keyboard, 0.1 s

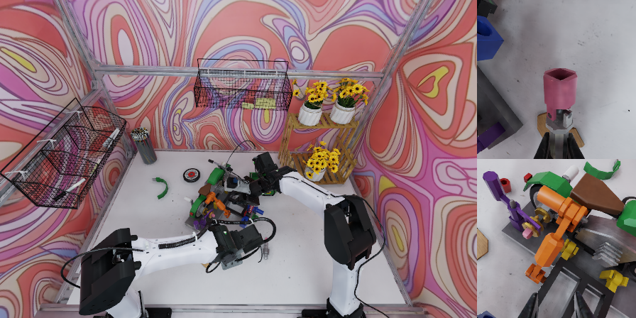R 3 687 456, -73 68 4, -7 -14 99, 30. L -15 749 290, 1 91 41, 31 39 -87, 13. Camera 818, 2 72 70, 100 -2 0

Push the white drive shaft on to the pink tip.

L> r1 w4 i2 e3 x13
